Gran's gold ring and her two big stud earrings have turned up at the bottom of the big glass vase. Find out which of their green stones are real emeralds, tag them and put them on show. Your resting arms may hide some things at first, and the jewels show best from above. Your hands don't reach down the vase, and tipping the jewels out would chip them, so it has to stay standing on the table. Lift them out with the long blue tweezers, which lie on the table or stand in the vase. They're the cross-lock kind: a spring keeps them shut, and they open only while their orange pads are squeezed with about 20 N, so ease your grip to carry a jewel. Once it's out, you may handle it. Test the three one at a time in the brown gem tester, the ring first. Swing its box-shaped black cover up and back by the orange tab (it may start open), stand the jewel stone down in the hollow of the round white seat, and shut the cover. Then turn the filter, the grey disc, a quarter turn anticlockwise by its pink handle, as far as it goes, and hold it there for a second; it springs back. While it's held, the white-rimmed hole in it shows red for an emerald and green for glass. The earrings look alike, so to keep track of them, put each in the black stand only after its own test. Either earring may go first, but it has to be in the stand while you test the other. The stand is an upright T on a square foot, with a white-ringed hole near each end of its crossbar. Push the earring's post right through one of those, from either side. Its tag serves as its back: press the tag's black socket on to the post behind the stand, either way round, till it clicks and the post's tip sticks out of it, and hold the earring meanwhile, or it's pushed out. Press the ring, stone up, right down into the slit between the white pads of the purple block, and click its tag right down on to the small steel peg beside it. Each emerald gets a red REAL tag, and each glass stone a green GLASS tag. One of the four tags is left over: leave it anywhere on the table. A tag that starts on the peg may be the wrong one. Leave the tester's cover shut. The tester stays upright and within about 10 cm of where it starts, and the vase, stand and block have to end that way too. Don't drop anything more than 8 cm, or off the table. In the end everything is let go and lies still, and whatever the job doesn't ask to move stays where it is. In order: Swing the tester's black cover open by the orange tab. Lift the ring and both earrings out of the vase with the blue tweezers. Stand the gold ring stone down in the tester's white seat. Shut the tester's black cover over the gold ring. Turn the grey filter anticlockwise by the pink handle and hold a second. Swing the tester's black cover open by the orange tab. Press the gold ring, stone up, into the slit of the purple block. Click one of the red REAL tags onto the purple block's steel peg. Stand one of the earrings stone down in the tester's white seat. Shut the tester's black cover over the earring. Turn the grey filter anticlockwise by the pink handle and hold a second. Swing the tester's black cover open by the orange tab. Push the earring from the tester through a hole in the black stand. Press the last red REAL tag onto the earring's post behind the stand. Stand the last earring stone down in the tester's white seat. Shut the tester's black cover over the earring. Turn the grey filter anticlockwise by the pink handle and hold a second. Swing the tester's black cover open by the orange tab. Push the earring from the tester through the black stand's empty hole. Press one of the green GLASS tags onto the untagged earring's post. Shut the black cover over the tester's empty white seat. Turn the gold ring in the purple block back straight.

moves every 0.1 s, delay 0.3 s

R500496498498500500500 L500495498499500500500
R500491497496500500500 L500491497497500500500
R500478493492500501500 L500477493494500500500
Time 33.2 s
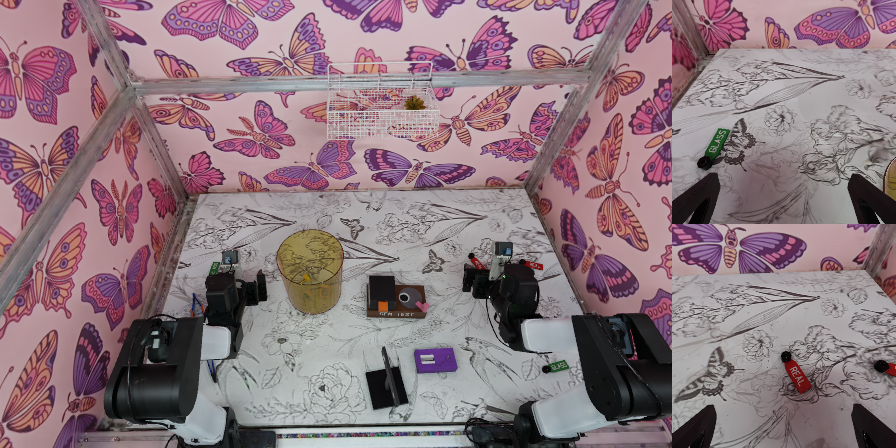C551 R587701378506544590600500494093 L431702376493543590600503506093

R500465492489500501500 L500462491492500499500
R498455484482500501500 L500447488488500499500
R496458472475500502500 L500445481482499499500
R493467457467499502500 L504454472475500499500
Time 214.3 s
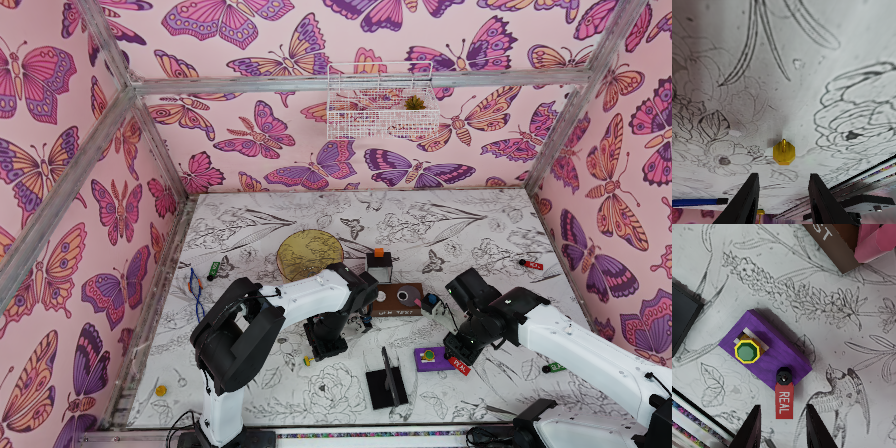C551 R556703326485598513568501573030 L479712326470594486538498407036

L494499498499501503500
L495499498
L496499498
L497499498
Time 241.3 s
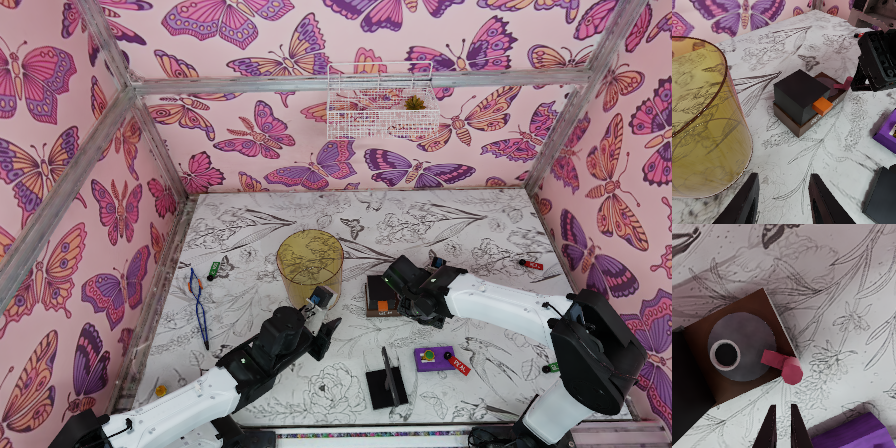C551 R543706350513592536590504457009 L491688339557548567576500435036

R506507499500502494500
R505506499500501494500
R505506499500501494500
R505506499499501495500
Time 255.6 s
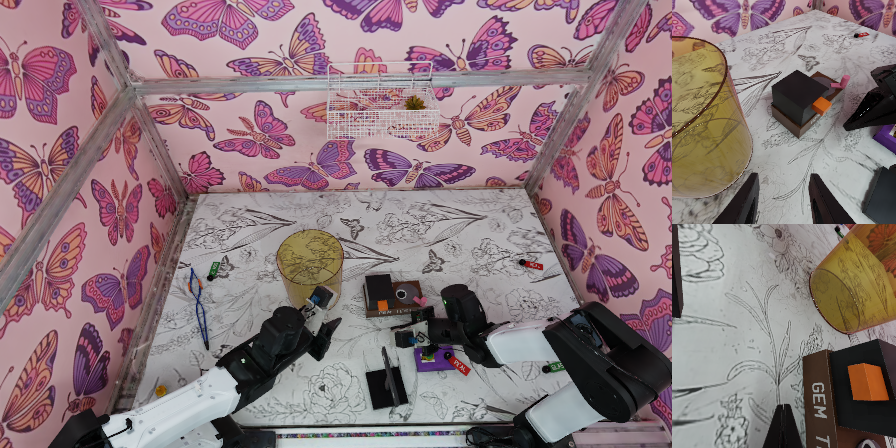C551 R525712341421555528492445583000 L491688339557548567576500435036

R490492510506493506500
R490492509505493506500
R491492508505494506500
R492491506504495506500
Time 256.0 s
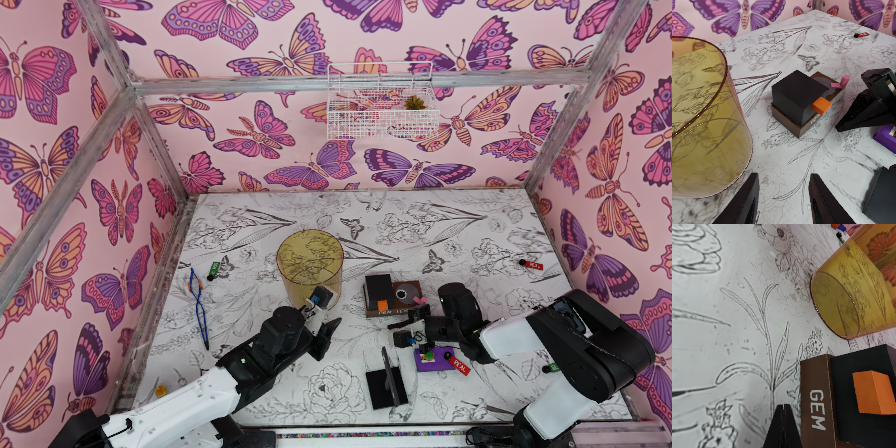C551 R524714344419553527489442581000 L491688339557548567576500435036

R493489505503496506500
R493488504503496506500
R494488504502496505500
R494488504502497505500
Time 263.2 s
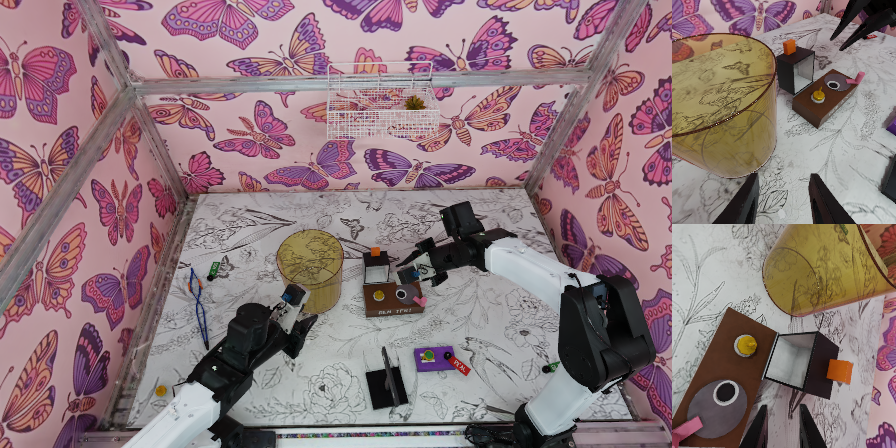C551 R531690367433572519462446575021 L478687340557546568577500436036

R502509491502495469500
R494508496502495469500
R491514499501496469500
R490518500499497468500
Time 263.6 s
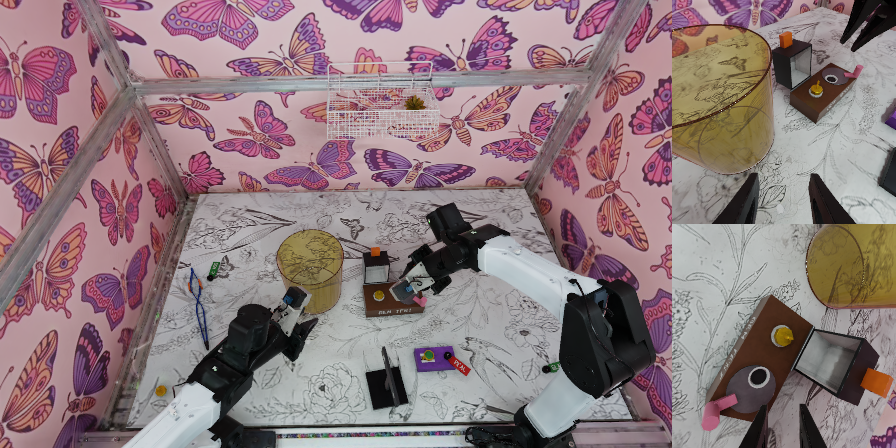C551 R532692362452587516445457571021 L478689339557548566576500435036

R492518500499498468500
R498513501500500475500
R501511500500501477500
R502510499500501478500
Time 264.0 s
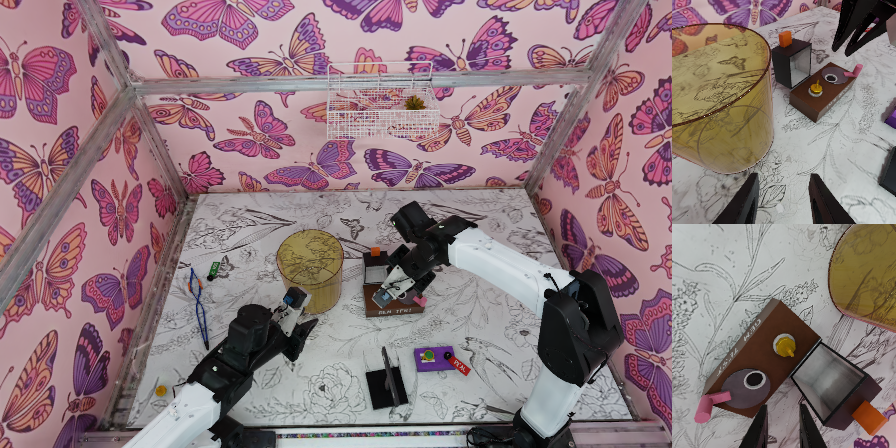C551 R525693361474595515430470564021 L478689339558548566576500435036

R498510501500501479500
R498510499500501483500
R501510498500501484500
R503508499500501484500
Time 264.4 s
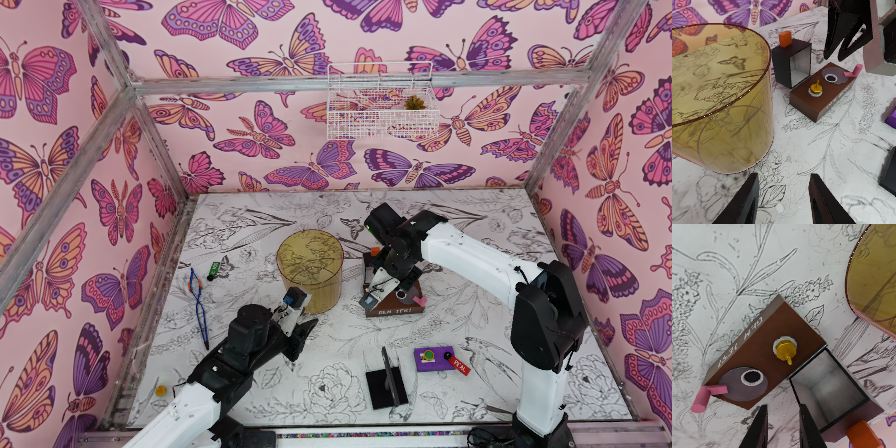C551 R521694362492598516423483562021 L478689339558548566576500435036

R499508500501500484500
R500509499500500486500
R501509498500500487500
R503508499500500487500
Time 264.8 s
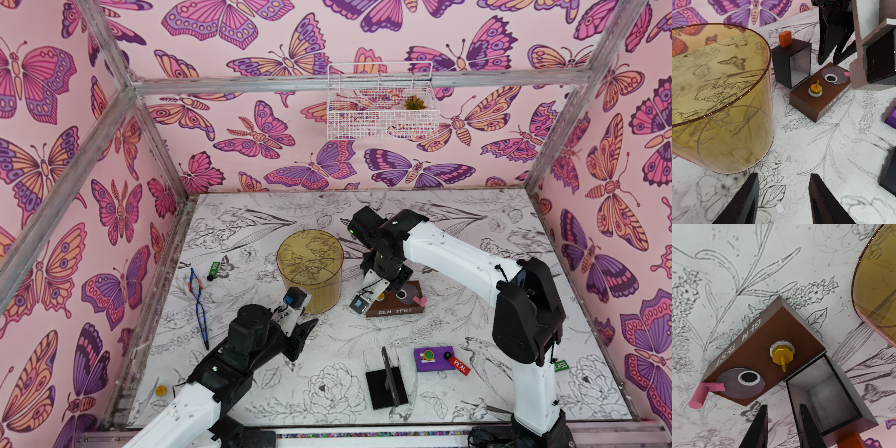C551 R519695362501599517421490561021 L478689339558548566576500435036

R503507500500500489500
R503507499500501491500
R505507498500501492500
R504507499500501493500
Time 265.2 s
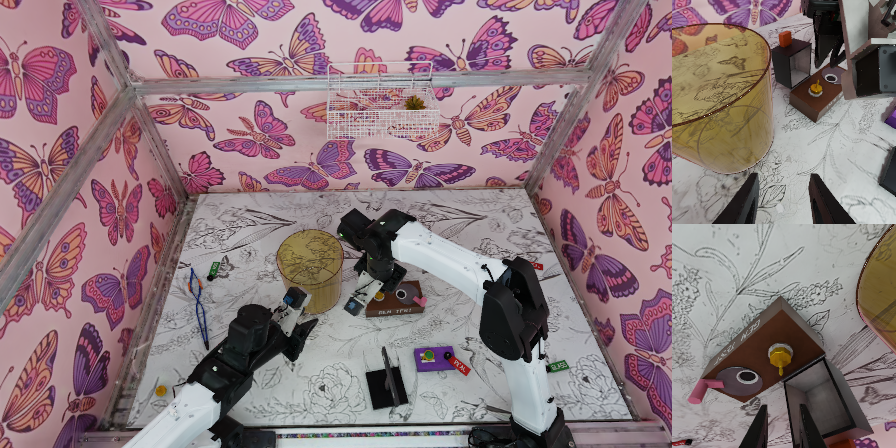C551 R517695361506598517420495560021 L478689339558548566576500435036

R503507499500500493500
R502507500500500494500
R502506499500500495500
R502504500500500496500
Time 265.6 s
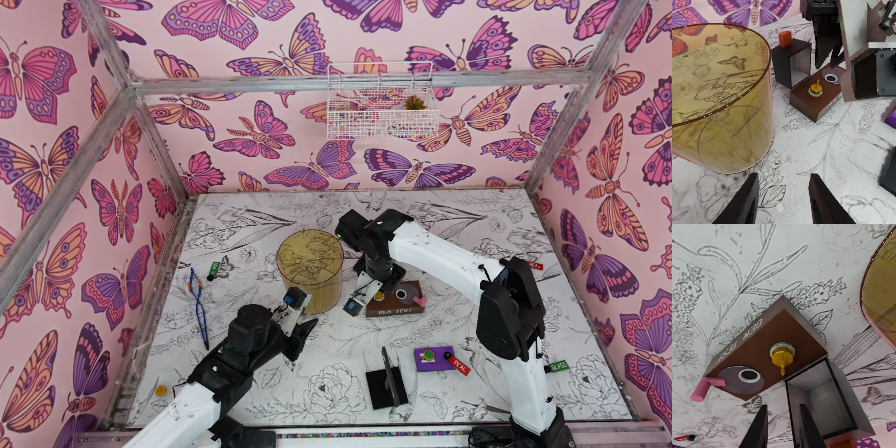C551 R518695361509598516421497561021 L478689339558548566576500435036

R502501500
hold
hold
hold
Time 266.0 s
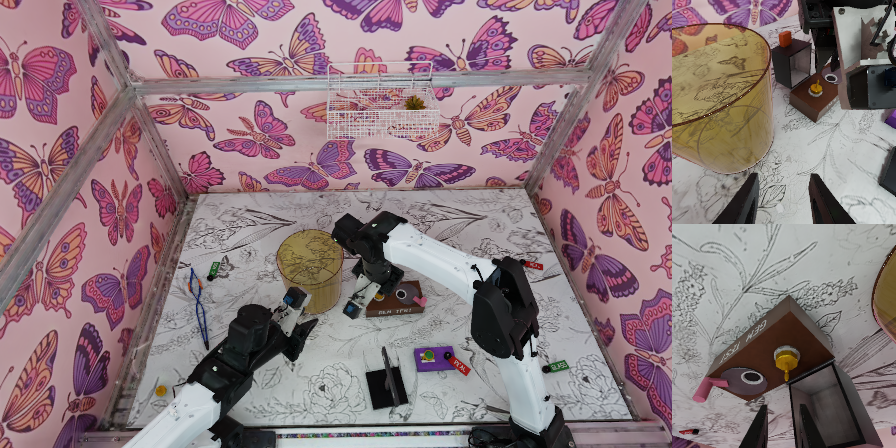C551 R518697361513598516420501561021 L478689339558548566576500435036

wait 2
R500504501
R500508501
R500515503500499501500
R501521504
R501522504
R500516505
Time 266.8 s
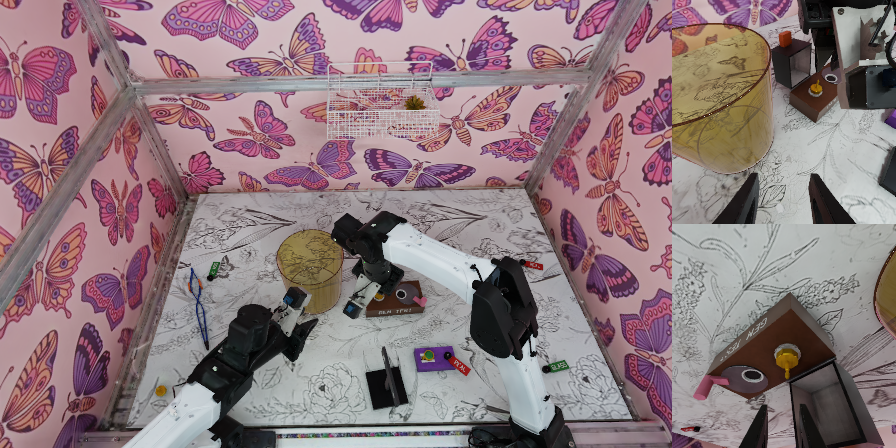C551 R519697361514598517420501561021 L478689339558548566576500435036

R499514505501498502500
R500513505
R501514504
R501513505
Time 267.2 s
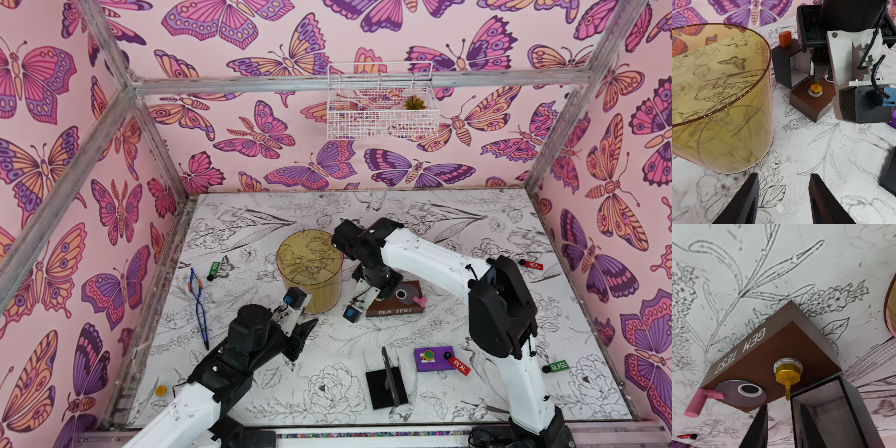C551 R518702361514598517420501561021 L478689339557548566576500435036

R501511505
R502510504
R503511504
R504510503
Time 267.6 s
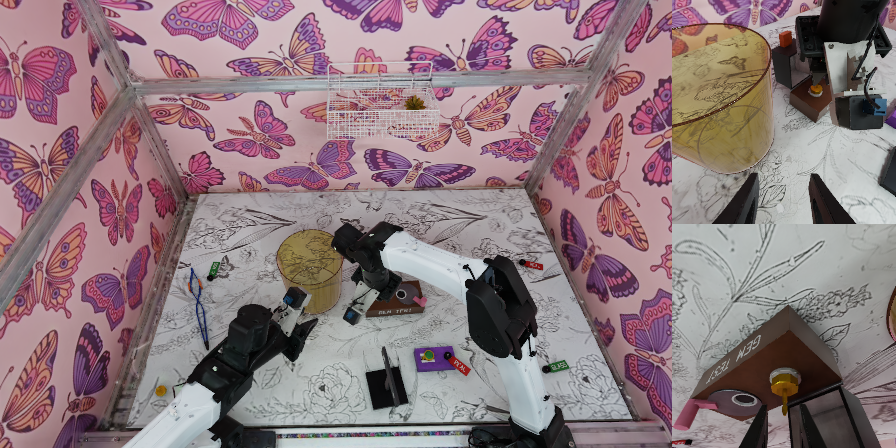C551 R518705362513598517420500560021 L478689339557548566576500435036

R504509503
R503507504
R504506504
R504506503
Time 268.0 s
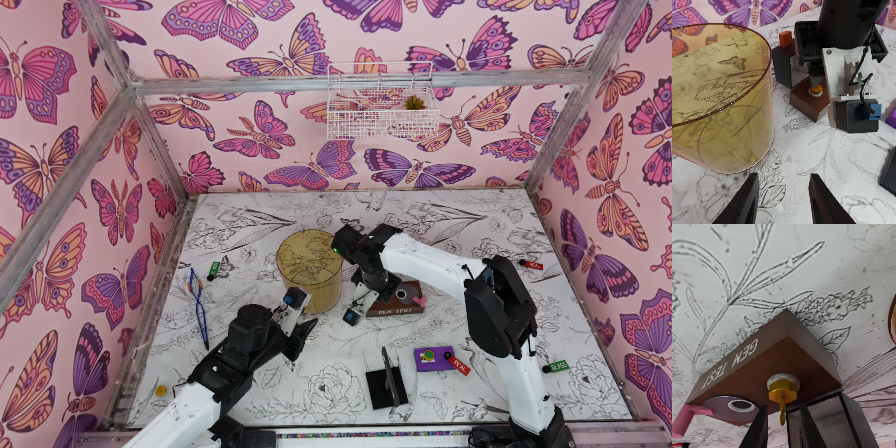C551 R518706362513598518420500560021 L478689339557548566576500435036

R504506503
R503505502
R502504501
hold
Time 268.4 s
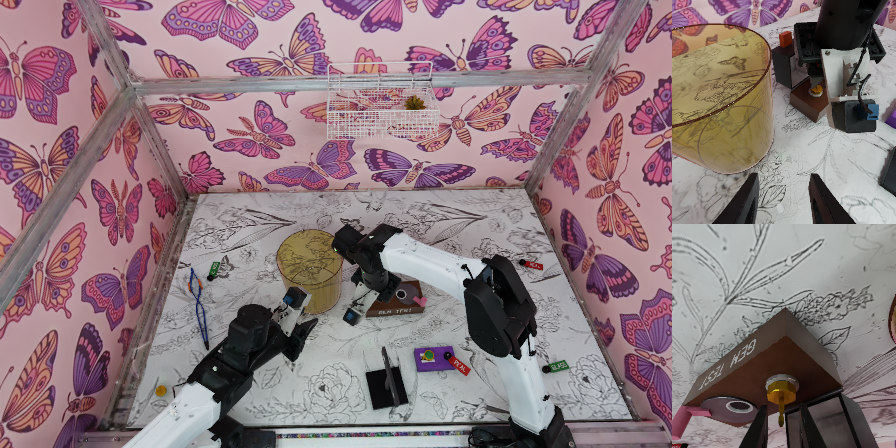C551 R518707362513598518420500559021 L478689339557548566576500435036

hold
hold
hold
R500500499500500500495
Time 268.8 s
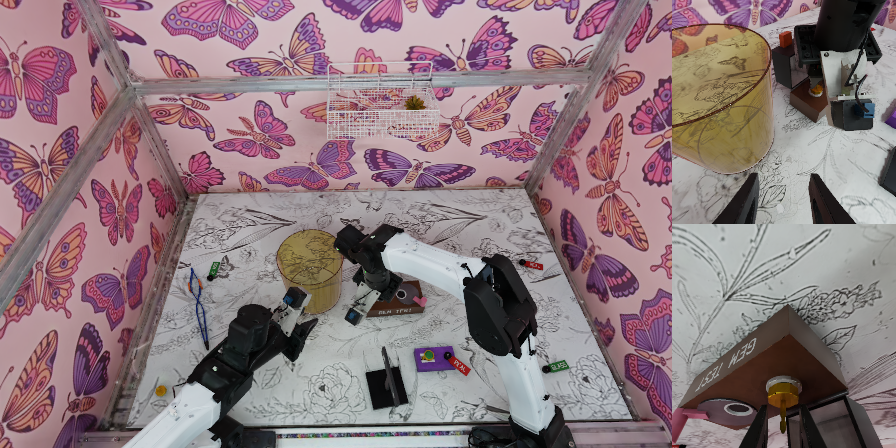C551 R519708363513598518419500559021 L478689339557548566576500435036

R500500499500500500495
R500500499500500500492
R499499500500500501492
R499499500500500501494
R499499500500500501495
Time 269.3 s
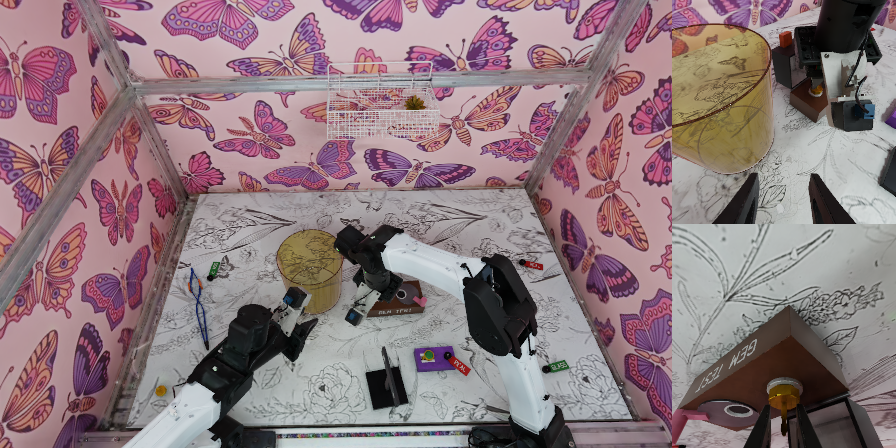C551 R519708363513598518419500559016 L478689339557548566576500435036

R500499500500500500495
R500498500500500500495
hold
hold
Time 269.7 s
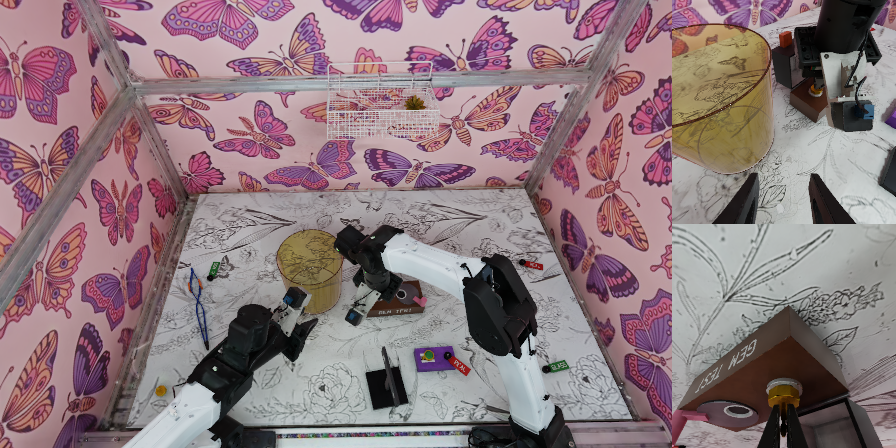C551 R519708363513598518419500559004 L478689339557548566576500435036

hold
R500499499499500500506
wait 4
R500496500
R500493500
R500488499500501502500
R500484498499501503500
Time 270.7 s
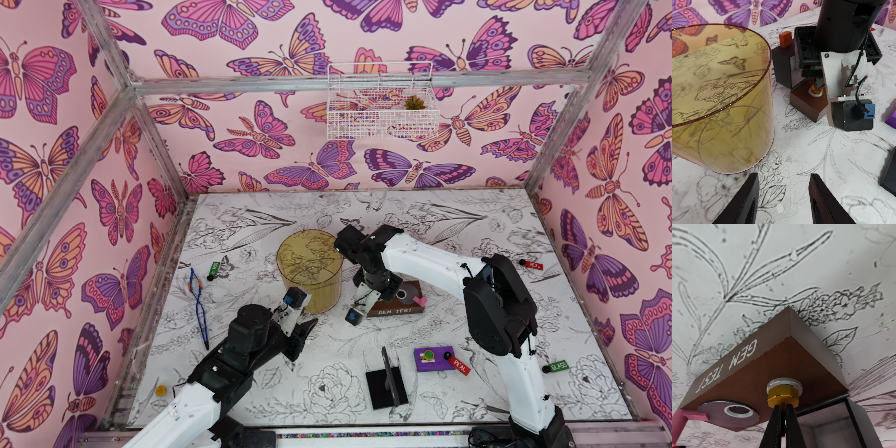C551 R519708363513598517419500559003 L478689339557548566576500435036

R501476496498502507500 L504497499502502498500
R501468494497504511500 L509494498504503497500
R501463490495505516500 L519487495508508495500
R501459486493506520500 L528484492511512493500
